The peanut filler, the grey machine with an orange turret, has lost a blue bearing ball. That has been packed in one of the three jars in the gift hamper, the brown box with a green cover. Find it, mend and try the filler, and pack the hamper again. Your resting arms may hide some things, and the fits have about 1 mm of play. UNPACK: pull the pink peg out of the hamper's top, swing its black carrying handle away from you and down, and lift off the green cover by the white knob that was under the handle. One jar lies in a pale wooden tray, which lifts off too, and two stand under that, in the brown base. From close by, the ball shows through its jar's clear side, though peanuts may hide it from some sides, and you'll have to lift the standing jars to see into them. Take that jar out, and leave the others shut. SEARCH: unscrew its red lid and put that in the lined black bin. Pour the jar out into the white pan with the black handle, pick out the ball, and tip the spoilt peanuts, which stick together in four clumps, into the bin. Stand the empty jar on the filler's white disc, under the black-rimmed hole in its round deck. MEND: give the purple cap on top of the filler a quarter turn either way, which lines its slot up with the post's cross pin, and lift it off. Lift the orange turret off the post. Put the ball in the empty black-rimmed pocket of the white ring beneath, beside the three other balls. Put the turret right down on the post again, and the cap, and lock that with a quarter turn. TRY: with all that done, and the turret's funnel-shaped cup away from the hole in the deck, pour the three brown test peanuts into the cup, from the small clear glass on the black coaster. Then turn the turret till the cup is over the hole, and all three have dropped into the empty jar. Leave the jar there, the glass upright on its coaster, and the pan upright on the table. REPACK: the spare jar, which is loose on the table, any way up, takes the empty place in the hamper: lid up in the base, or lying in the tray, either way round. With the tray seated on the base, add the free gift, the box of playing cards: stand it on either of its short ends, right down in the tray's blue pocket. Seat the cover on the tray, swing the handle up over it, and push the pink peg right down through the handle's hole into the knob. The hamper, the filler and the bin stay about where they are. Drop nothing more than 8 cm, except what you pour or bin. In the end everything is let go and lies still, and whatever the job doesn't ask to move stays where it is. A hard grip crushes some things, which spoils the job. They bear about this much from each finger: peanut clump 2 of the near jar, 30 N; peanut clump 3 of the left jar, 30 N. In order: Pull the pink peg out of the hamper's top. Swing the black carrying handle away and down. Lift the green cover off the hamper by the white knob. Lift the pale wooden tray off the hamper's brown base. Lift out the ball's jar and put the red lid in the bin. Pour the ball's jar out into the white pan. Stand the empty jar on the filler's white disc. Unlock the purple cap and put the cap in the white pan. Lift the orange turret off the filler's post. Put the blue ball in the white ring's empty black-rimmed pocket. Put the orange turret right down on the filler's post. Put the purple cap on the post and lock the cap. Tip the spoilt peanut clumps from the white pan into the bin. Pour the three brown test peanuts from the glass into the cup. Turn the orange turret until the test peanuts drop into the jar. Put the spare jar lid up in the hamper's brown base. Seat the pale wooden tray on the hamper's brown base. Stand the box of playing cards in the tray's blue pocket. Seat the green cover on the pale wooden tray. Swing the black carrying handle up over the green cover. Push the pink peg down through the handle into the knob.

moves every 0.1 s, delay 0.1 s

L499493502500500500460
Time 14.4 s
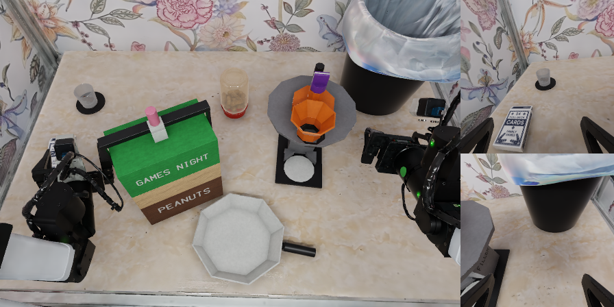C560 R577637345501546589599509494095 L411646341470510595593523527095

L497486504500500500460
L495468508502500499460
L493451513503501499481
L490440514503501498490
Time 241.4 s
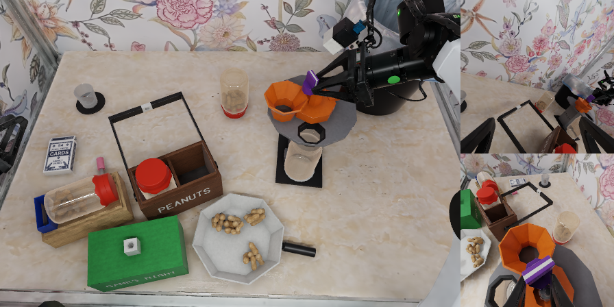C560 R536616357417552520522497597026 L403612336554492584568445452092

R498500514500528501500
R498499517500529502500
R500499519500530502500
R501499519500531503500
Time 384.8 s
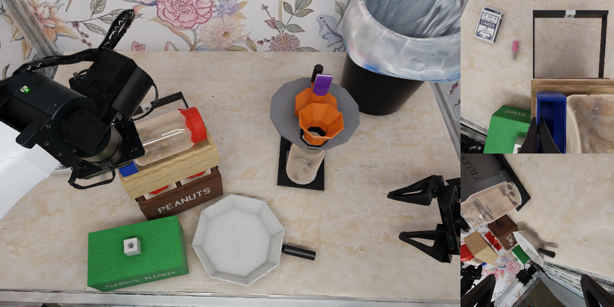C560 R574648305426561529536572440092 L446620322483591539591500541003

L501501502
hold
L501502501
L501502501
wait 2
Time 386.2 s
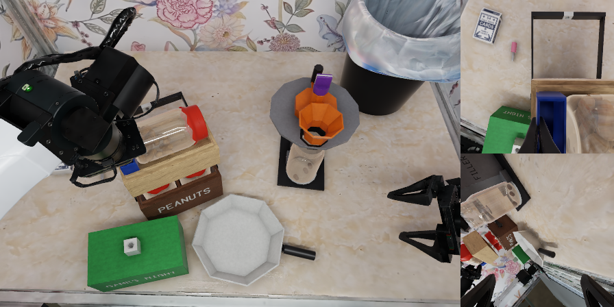C560 R574648305426561529536572440092 L446620323483590539591499541003

L499519499
L498522497
L498518496
L499513497
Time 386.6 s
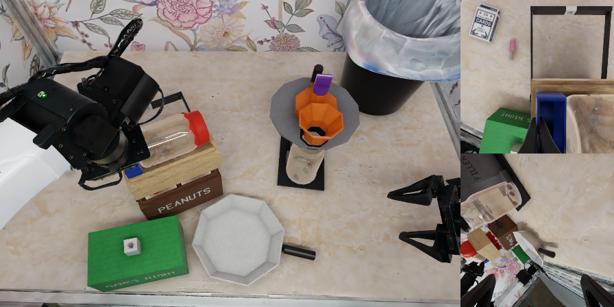C560 R574648305426561529536572440092 L446626324482591538591501541003

L499510497
L498508496
L498508496
L498508495
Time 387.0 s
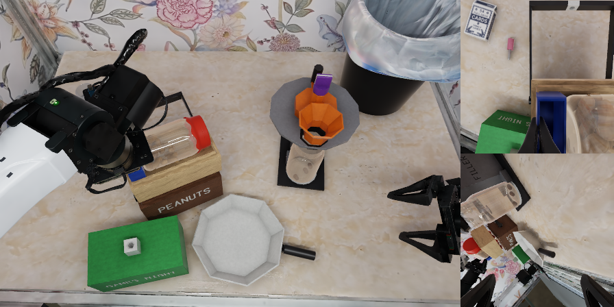C560 R574648305426561529536572440092 L447630324482591538591501541003

L498506495
L497504495
L497501495
L497500494
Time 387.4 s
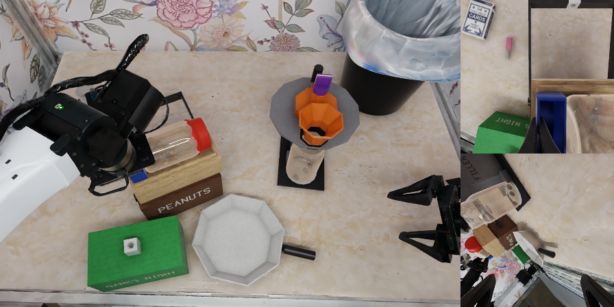C560 R574648305426561529536572440092 L447631324482591538591501541003

L497500493
L497500493
L497500494
L498500497
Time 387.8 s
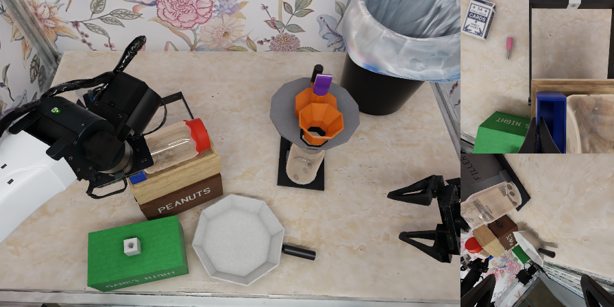C560 R574648305426561529536572440092 L446631324483590539591500541003

L499502498
L499502499
L500502499
hold
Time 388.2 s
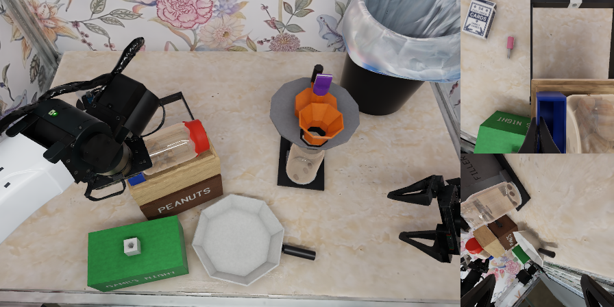C560 R574648305426561529536572440092 L446631323483590539591500541003

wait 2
L500501499
L500503499499500499498
L500505499
L501506500
L502506500
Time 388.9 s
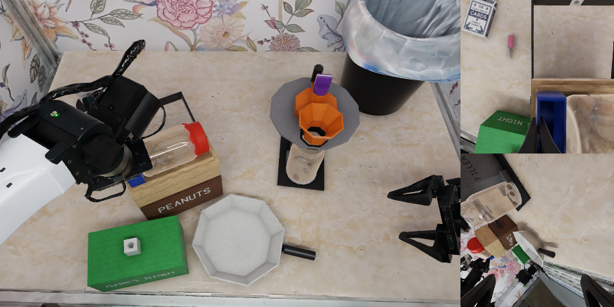C560 R574648305426561529536572440092 L446633323483591538591500541003

L502506500
L502507500
L502507501
L502507501
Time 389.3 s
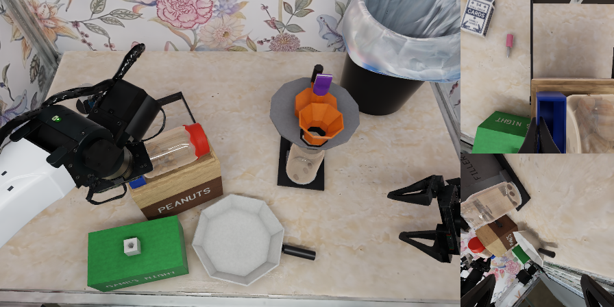C560 R574648305426561529536572440092 L446633322483591539591499541003

L502506501
L502506501
L501506501
L501506501
L501506501
L502506501
L502506501
L501505501
L501505501
L502505501
L501505501
L501505501
L501505501
L501505501
L501505501
L501501501
L501497501
L501497501499500501514
L501498501499500501513
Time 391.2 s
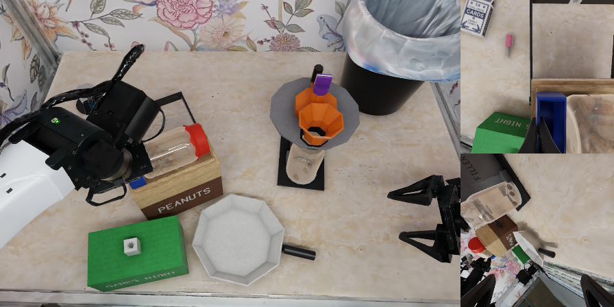C560 R574648305426561529536572440092 L446634323484590540591499540005

L501498500499500501510
L499498498
L497499496497500502500
L497499496497500502500
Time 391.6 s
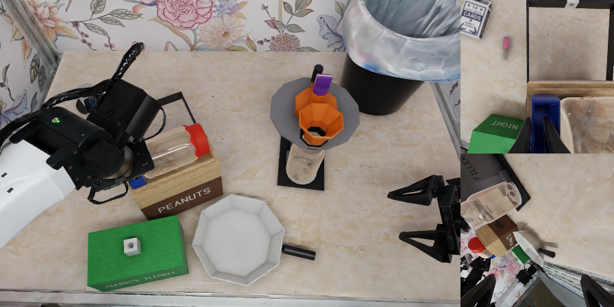C560 R574648305426561529536572440092 L447633324485590541591497540015

L497499496497500502500
L498499496497500502500
L499492494
L500485492
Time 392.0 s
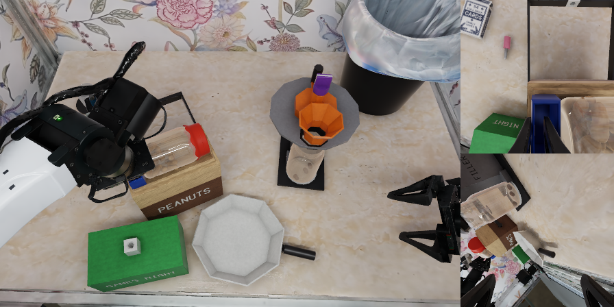C560 R574648305426561529536572440092 L447633323484590540591498540015

L501475490
L501470488
L499470487
L497474487498499502500
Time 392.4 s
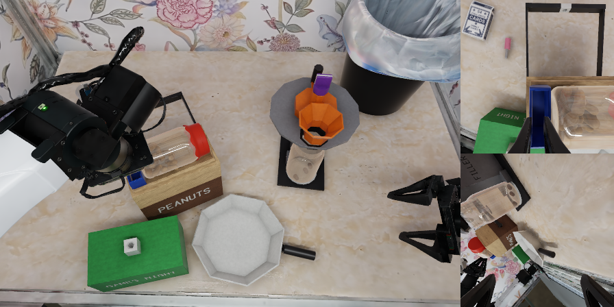C560 R574648305426561529536572440092 L449623322486590542592496539015

L493477488497499502500
L491477489496499502500
L481482497495500500540
L473487503494502499540
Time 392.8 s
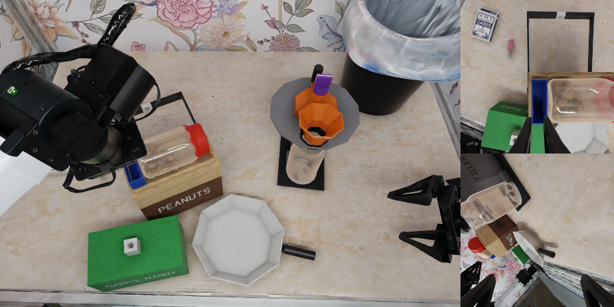C560 R574648305426561529536572440092 L448615320486590541592496540025

L465503510493503498540
L467514514493506498532
L472520517493508497523
L475527521493509497507
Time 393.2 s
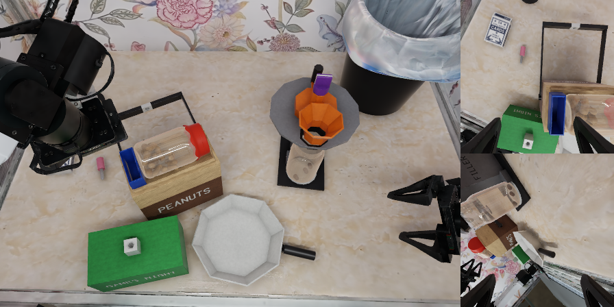C560 R574648305426561529536572440092 L436613324486592537590496543083

L477530524494509497500
L478532525494509497500
L486524519496508497500
L485523519496509497500
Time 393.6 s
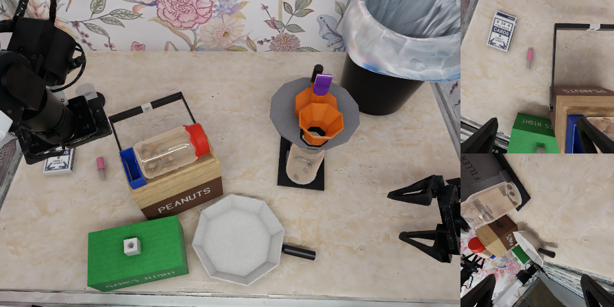C560 R574648305426561529536572440092 L427621330488595529591499541086

L482525519495509497500
L476530521493508496500
L482525517495507497500
L483523518495508497500
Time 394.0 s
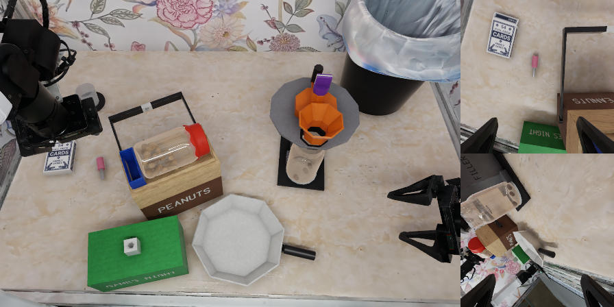C560 R574648305426561529536572440092 L419629336491597522593500538086

L481519519496509496500
L474523523495509496500
L479518519497507497500
L480517518497508497500
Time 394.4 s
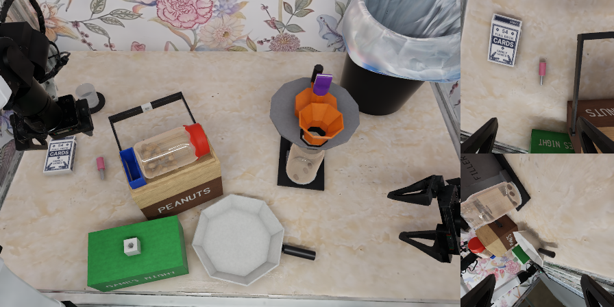C560 R574648305426561529536572440092 L411638342494599514594501534086

L479516519497509497500
L472519522496510497500
L478518514496508497500
L479520512495509497500
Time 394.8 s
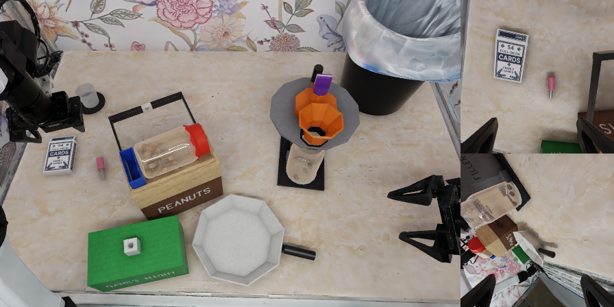C560 R574648305426561529536572440092 L402643348495599510596501528086

L478519514496510496500
L473522518496510496500
L479520511496508496500
L483521507496507497500
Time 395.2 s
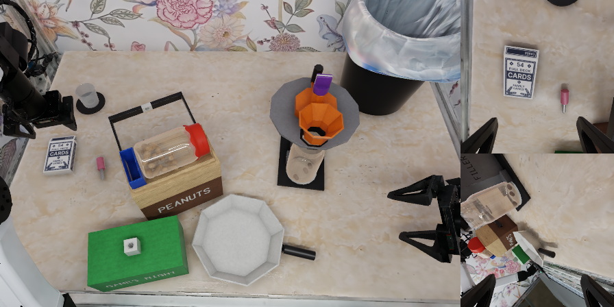C560 R574648305426561529536572440092 L395648354497600507597501523086

L488518506496508497500
L488517508497507497500
L487518506497506497500
L489516502496505496500
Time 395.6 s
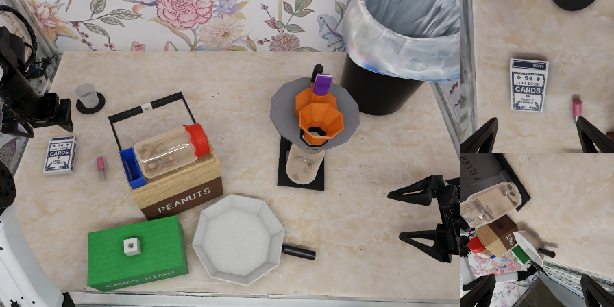C560 R574648305426561529536572440092 L391654357498600504598502517086

L493512501497504497500
L495510501498504497500
L497510500498503497500
L496510500498503497500
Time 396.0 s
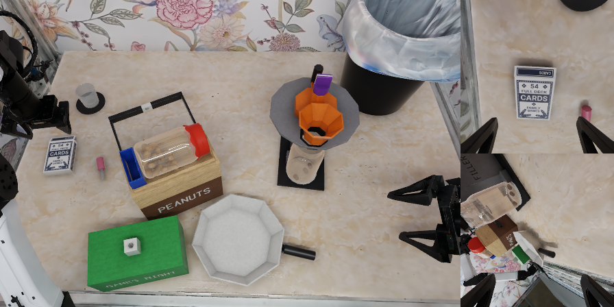C560 R574648305426561529536572440092 L388657358498600502599502514086

L495511500498502497500
L495512499498502497500
L497510499498502497500
L499507499499502497500
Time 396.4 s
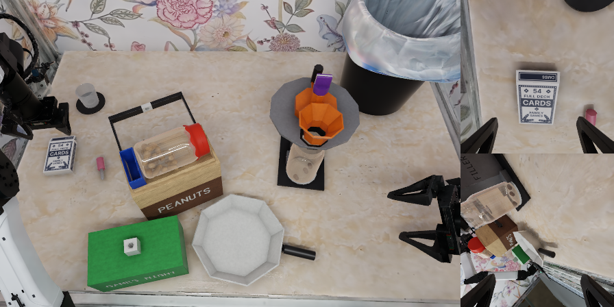C560 R574648305426561529536572440092 L386660359499600501599501513086

L499505499499501497500
L500504498499501497500
L500504498499501497500
L500504498499501497500
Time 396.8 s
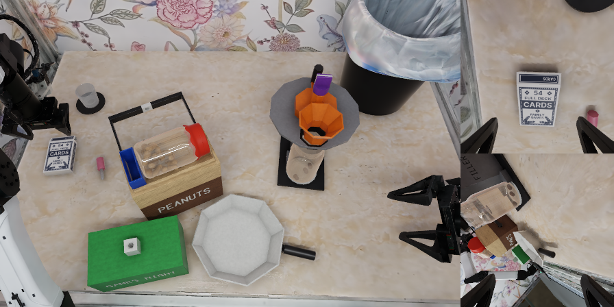C560 R574648305426561529536572440092 L386660359499600501599501512086

L500504498
L501503499
L502501499
hold
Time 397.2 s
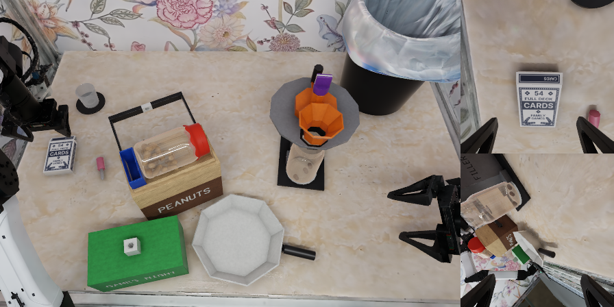C560 R574648305426561529536572440092 L386661359501600500599499512086

hold
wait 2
L500505500
L500509500
L500519500
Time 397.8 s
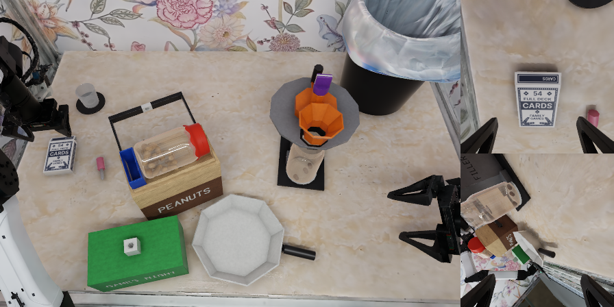C560 R574648305426561529536572440092 L386661359501600500599499512086

L500526500
L500521501
L499518504
L498516506
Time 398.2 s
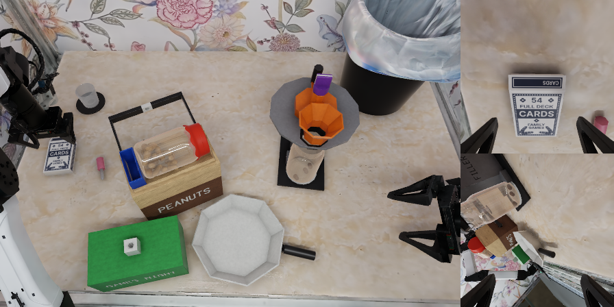C560 R574648305426561529536572440092 L387667358502600498599498512086

L499517504502501501500
L500517503
L500516503
L500515503
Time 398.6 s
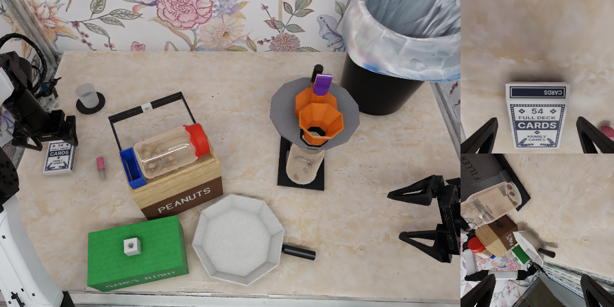C560 R574648305426561529536572440092 L386670358502600499599499511086

L500514503
L500515501
L500515501
L500512501
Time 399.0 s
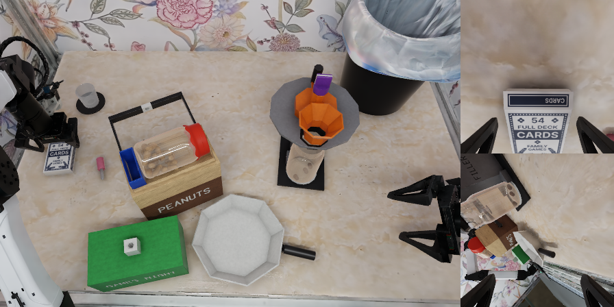C560 R574648305426561529536572440092 L386673358501600500599499511086

L500509501
L501507501
L501507500
L501507500500501500494
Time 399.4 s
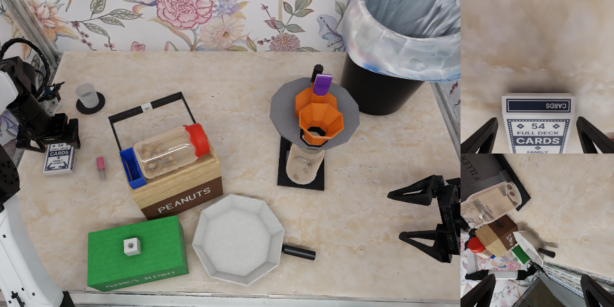C560 R574648305426561529536572440092 L386674359501600500599499511086

L501506500499501500494
L501504500500501500488
L500501501500500500488
L500499501500500501488
